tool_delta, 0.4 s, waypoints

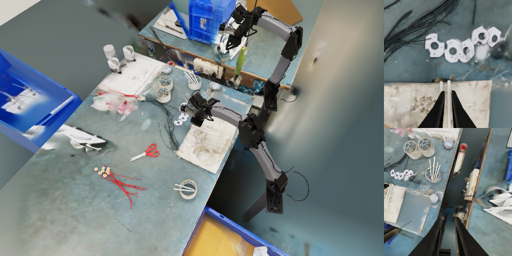R 213 907 1123, -50 87 2, 20 9 98, 27. L 17 1117 733, -30 92 24, 42 -10 90, 14. Camera 1161, 0 85 52, 100 0 0

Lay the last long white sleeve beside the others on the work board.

R532481543496521509499 L515476422499503501499
